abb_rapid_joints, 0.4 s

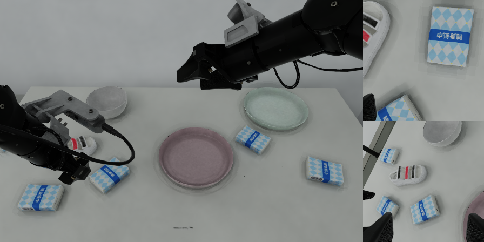R joints 22 100 -88 44 48 -14, 389 -1 260, 35 71 -61, 42 -70 -58, 58. L joints -9 83 -50 -5 39 30, 315 243 123, 34 -9 -94, -52 -84 -11, 85. Camera 15 26 527, 71 0 -70, 0 -100 0
T_ROB_R: MoveAbsJ [21.6,100.0,-88.4,44.1,47.6,-14.4], vmax, fine, tool0;
T_ROB_R: g_MoveTo 58.1;
T_ROB_L: MoveAbsJ [-8.5,83.2,-50.1,-4.7,39.5,29.6], vmax, fine, tool0;
T_ROB_L: g_MoveTo 84.7;

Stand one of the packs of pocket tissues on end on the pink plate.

T_ROB_R: MoveAbsJ [24.4,107.8,-99.5,51.7,55.1,-16.8], vmax, fine, tool0;
T_ROB_R: g_MoveTo 56.9;
T_ROB_L: MoveAbsJ [-10.2,91.7,-58.6,-6.8,46.6,33.2], vmax, fine, tool0;
T_ROB_L: g_MoveTo 79.1;
